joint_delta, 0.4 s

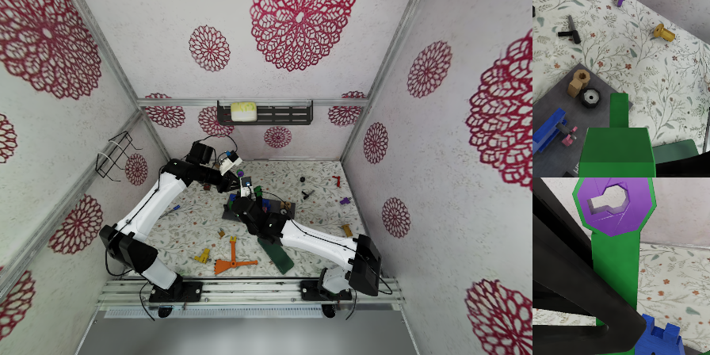R joints 62 83 70 -13 40 25, 289 26 300, 89 31 -32, 30 -95 -11, 29. L joints -23 94 102 -58 44 18, 317 36 318, 12 -81 -57, -88 -36 33, 14. Camera -118 -61 887, 64 -1 -77, -1 -100 0

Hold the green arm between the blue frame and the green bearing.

R499501499486499499499 L499502503500532497486
